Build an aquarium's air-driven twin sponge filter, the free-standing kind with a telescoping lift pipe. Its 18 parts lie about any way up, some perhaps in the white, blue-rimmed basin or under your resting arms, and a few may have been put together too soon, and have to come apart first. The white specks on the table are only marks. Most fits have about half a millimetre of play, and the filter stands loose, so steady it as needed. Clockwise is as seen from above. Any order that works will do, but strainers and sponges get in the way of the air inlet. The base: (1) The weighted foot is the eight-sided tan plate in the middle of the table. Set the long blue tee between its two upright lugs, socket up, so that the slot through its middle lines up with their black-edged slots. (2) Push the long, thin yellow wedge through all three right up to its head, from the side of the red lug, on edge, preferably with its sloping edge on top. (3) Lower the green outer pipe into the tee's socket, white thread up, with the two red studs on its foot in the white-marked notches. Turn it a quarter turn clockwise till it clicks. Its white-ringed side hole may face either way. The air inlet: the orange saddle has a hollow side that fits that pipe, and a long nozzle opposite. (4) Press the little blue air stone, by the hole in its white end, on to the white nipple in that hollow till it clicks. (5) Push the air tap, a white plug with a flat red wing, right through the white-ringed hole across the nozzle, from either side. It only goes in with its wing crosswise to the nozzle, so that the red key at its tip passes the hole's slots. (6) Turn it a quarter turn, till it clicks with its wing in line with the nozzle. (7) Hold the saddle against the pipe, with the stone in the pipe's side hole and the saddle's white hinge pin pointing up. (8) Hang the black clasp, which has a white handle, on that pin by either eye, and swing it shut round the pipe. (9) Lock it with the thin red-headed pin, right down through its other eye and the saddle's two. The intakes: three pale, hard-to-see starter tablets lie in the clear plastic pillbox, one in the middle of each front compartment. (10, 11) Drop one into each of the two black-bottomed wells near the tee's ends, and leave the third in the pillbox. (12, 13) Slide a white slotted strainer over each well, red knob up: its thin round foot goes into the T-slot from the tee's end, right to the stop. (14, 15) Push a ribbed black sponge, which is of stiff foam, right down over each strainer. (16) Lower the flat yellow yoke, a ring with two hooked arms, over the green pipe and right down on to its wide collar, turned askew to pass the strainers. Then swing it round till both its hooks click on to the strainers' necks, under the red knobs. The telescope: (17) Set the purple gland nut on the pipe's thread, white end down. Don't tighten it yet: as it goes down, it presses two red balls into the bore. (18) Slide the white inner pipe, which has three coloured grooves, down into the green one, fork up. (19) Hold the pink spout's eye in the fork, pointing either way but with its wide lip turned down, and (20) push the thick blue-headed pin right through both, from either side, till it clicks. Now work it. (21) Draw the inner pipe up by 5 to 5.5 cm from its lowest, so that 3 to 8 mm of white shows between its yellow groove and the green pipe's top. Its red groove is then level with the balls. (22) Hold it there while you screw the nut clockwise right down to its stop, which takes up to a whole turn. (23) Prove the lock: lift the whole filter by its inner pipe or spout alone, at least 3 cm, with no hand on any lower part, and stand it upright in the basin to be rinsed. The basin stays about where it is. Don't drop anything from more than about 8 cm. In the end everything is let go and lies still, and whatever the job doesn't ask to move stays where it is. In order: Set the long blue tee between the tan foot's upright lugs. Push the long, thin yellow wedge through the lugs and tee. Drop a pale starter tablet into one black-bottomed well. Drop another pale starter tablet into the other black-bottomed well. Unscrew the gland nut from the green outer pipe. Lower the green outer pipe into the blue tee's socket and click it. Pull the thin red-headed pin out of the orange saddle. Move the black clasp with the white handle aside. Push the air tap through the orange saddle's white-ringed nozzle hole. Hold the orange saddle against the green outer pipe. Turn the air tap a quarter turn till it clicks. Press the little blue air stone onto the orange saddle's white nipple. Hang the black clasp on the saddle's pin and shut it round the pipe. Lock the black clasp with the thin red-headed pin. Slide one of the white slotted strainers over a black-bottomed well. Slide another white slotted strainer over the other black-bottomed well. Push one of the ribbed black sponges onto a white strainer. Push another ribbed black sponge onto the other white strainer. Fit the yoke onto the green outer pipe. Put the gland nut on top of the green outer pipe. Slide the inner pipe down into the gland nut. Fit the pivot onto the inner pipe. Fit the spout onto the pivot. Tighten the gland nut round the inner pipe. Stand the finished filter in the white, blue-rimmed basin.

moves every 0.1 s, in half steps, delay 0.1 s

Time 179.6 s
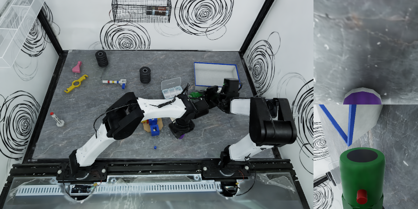C558 R557694391447555564514580442026 L532711341504600500586497551039

L493506499
L494506497
L496506499
L497506497
L497506497
L496506496
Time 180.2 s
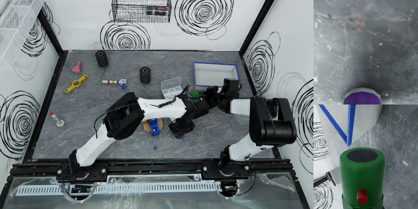C558 R557694391447555564514580442026 L532711341504600499586497551039

L497504497
L497504497
L497504497
L496504496
L497504497499500501514
L497504497499500501514
L497504497499500501511
L513484504502500491500
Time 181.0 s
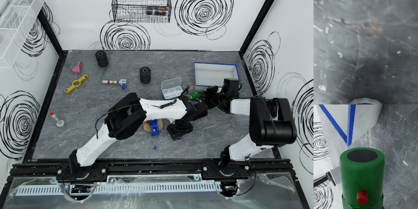C558 R557694391447555564514580442026 L530714340499600497586502551051

L514482505504500490500
L516482506504500490500
L509464502503500494500
L501448501501500496500
L506420508504500493500
L517394518508500488500
L542386535521498468500
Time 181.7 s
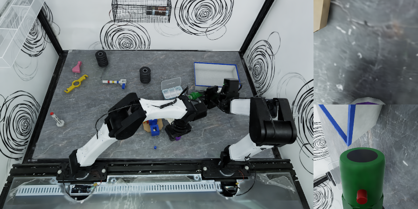C558 R557694391447555564514580442026 L527711339493600495586508551051

L555390544534496453500
L550398555542492444500
L556394566549490436500
L561392576554488430505
L564392582557486428505
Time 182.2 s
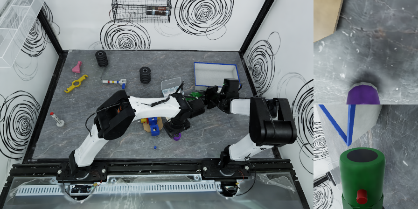C558 R557694391447555564514580442026 L526704343508599509584488553053

L563390586557482425500
L564386590557482425500
L565390580547486435500
L564384579547484432500
L559380577549484431500
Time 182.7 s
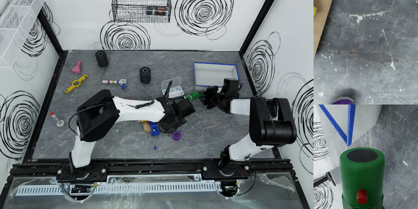C558 R557694391447555564514580442026 L528702351527591531574460554056

L550378579551480428500
L552376571545484435500
L556376561537488444500
L554372562539488441500
L545372567543484434500
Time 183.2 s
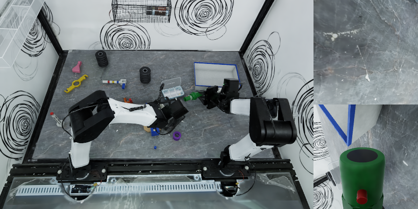C558 R557694391447555564514580442026 L528700356538581544563442552056

L535374575548478428500
L539372567542482435500
L546366557537488444500
L549366544530492452500
L539374549535488446500
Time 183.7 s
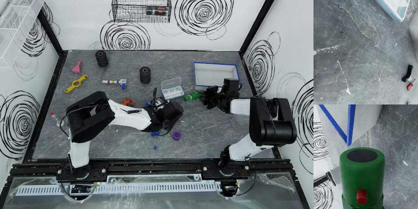C558 R557694391447555564514580442026 L529698363546568557549427547056

L533380556538484440500
L528386552536484441500
L530390554535484443500
L532400551534486447500
L529410542527488455500
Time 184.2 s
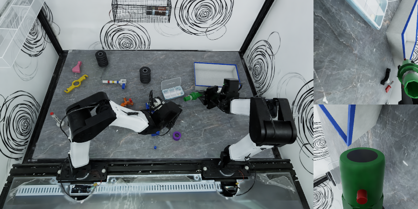C558 R557694391447555564514580442026 L530695367551554567534416542056

L526414540526488456500
L528408541527488455500
L526410540526490456500
L527414535525490458500
L530412532526490456500
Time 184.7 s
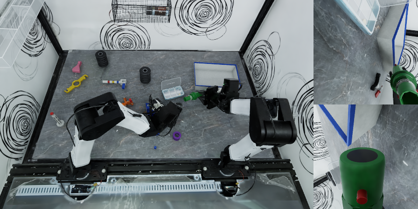C558 R557694391447555564514580442026 L531696370552546572525411539056

L530410530525492460500
L527410524522494463500
L525404520519496466500
L524404519519496466500
L522408517518498468500
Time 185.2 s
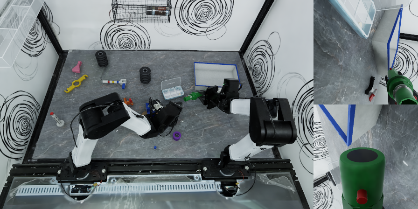C558 R557694391447555564514580442026 L532697372551542575520409536056

L522410517517498469500
L522416514517498472500
L519424512514498475500
L516432509513500479500
L513442509509500484500
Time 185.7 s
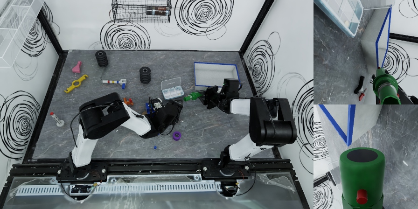C558 R557694391447555564514580442026 L534690374553533578512406532056

L509460505507500490500
L506482503
hold
L499512499
L499512499
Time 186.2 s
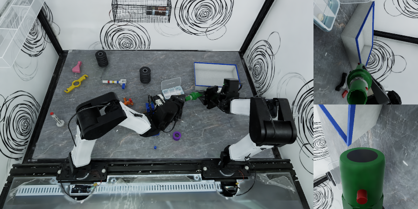C558 R557694391447555564514580442026 L535684375555527579506404529056

L499510499
L500510497
L500510497
L499510499
L497510500
L499510499
L499508499
L499508499
L499506499
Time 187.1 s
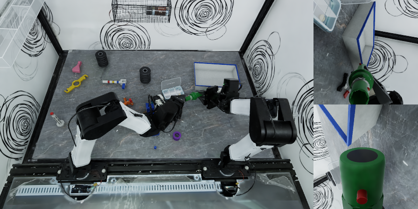C558 R557694391447555564514580442026 L535685375555528579507405529056

L499506499
L499506504
L499508513
L504510514
L508512518
L512514519
L517516518
L519516515
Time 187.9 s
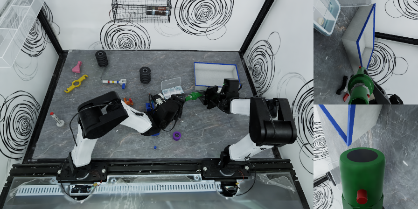C558 R557694391447555564514580442026 L536685377554528579507405529056

L522514514
L518512510
L515512511
L515514511
L515514511
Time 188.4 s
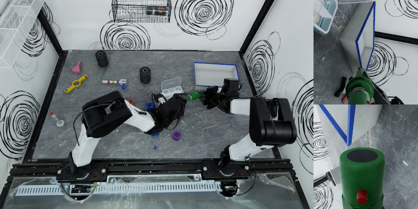C558 R557694391447555564514580442026 L539686379554528579507404529056

L515514511
L515514511
L515514511
L509514508
L506514505
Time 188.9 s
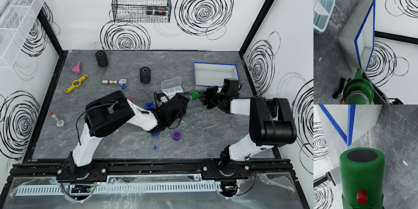C558 R557694391447555564514580442026 L541686380554528579507404529056

L503514505
L504512504
L504512504
L503510503
L501506501
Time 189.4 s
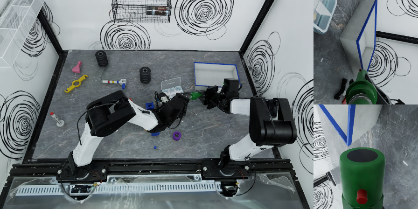C558 R557694391447555564514580442026 L541688381555529579508405529056

hold
hold
hold
L500500500501500499460
L500500500501500499460
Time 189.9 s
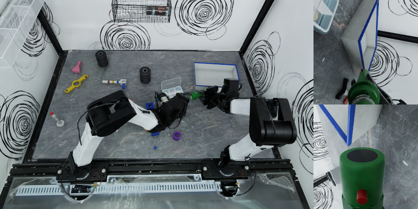C558 R557694391447555564514580442026 L542688381555529578508405529038

L500498500501500499472
L500498500501500499489
L500498500501500499489
L500500500500500500489
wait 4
R500500500500500500525
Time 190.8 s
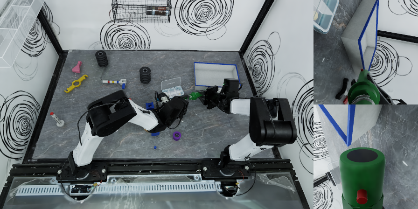C558 R557694391447556564515580442026 L542688381555529578508405529022

R500500500500500500525
R500500500500500500518
L500494500
L499494501
L500494500
R511492491 L500494500
R519486482 L500494500
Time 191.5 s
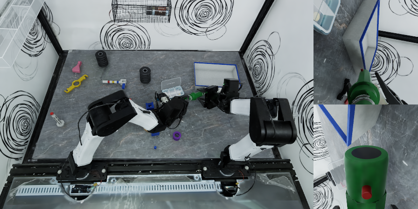C558 R557694391447555564514581443050 L542689381555529578508405529022

R519488482 L500494500
R517494472 L500494500
R516498464493498499500 L500496500
R520494459494498497500 L500496500
R522492458494498497500 L500494500
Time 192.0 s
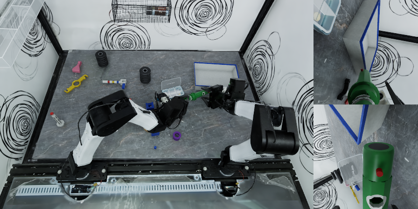C558 R562688388448553567512582445050 L542689381555529578509405530022

R512504465491496498500 L500494500
R503516473490496499500 L500492500
R497522479490494499500 L500494500
R498520485490496499500 L500494500
R498518487493496499500 L500494500
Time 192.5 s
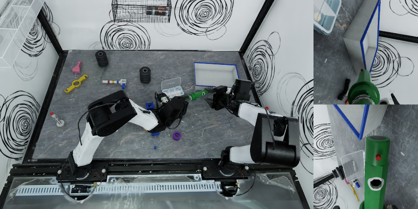C558 R563686385448554567513582444050 L542689381555529578509405530022

R498516490493498499500 L500494500
R498512493 L500494500
R500512494 L500494500
R500508497 L500494500
R500508497 L500494500
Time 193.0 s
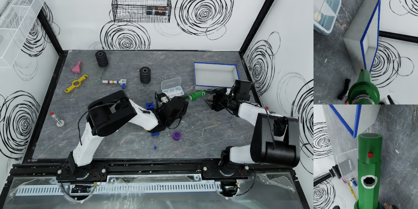C558 R563687384448555565514581443050 L542689381555529578509405530022

R500506500 L500494500
R500504500 L500494500
L500494500
hold
hold
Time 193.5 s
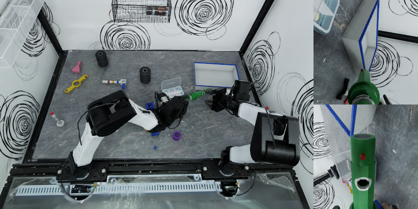C558 R563688384448556564514580442050 L542688381555529578508405529022

hold
hold
R497502470497500500500 L481500483500502506490
R494504441493500502500 L461500468499502513490
R492502437493500502500 L460498467498502514490
R488496433496502499500 L454492461498504520490
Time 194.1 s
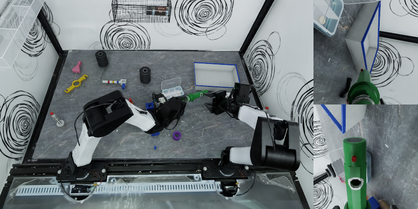C558 R562689377448557563514579440050 L537687378555531578510405530022

R482500430496504496500 L444496458499504528490
R478508416494506495500 L428506446498506536490
R484508437494506495500 L445512456499506531490
R481512443494510495500 L445512456498506536490
R477516445493512493500 L438514455497508540490
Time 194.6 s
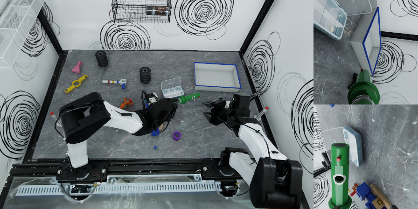C558 R559688365449557565516580442050 L526682371553536576521407530022

R468522434493514493500 L425512446495508547490
R485512454496516496500 L441512458497508540490
R485514463492514490505 L441512458497508543490
R481518464486510482505 L432520456494510548490
R469516459487504478500 L424518450494512551490
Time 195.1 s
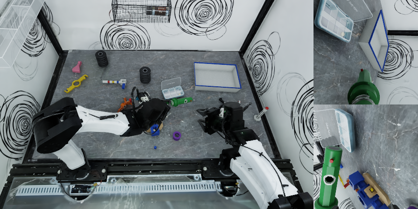C558 R549690353450560562521578442054 L515677364550546574537412529022

R468506466491500474500 L421506450496514555490
R472492477495500469500 L421504450496518558490
R480484493499504475500 L435516458494516554490
R481488494500500470500 L436508461493516556490
R480492493501498466500 L439496464492520557490
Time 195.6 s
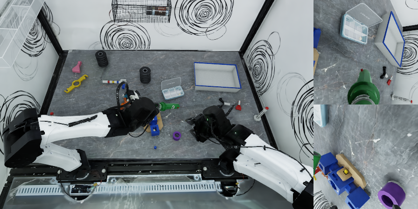C558 R540692345455573551542568440054 L502672356544556570558423526022

R471494487503490460500 L437482462492524560490
R467494489506488457500 L436476464492526560490
R473494494512488457500 L439484467489528563490
R473492497517488457500 L440494468488530564490
R474490499522486458500 L443496473485530565490
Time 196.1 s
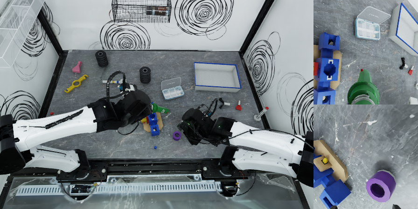C558 R532695339470585543569551448054 L493662351537568563579441518022

R475490501526484459500 L448496477485530565490
R476488506529484462500 L458498484484532563490
R475490507530482460500 L467506489482534565490
R474490509535480461500 L476516497481534563490
R471488509538478461500 L482516502479534562490
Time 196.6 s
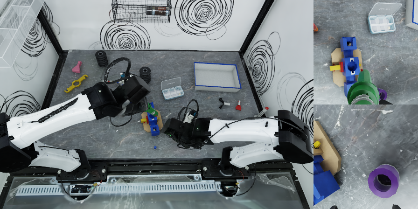C558 R525697336483586548586537464054 L489655351528579555592462507022

R469486510541476464500 L501518517479536559490
R468486512543476466500 L517520529479536556490
R468484514544476472500 L533530538480534549490
R470484516543478476500 L538540539483530543490
R468480517539482484500 L534542534484524536490
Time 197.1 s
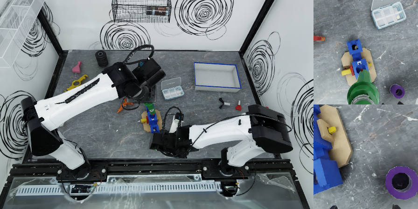C558 R518699335490579560597522487054 L494654358516588545599486492021

R461482516539480484500 L520548520487518529490
R457484512542476484500 L508552510490512523490
R464484510535482488500 L496548499490508520490
R467484513533482490500 L494542497492506517490
R467482516532484491500 L494540497492504517490
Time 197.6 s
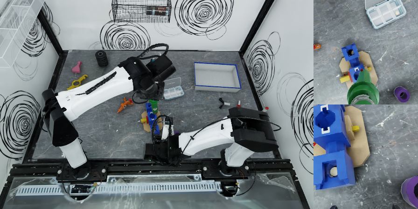C558 R512701335489569571599511505054 L499658362512590541599494484021

R467486513532484491500 L491538498491502516490
R469486510528486493500 L491536498491502516490
R472484510527488494500 L493536496492502515490
R475484513525490496500 L493532496492502515490
R477488511524490494500 L491520495495502512490
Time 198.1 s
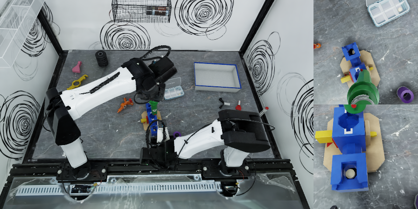C558 R508702336485563576599505515054 L499661363510591540599497484021

R479490511524492494500 L493508496497500506490
R484488509520494496500 L494502497
R489484509517498496500 L496498499
R495482509514500499500
R496484507513500501500
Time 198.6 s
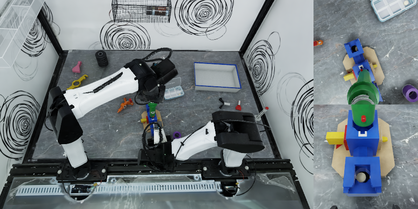C558 R505702337483559579598501521054 L499663362507592538599500483021

R497484506511500499500
R499484507511502499500
R500488506510502498500
R500490503507502498500
R501494501
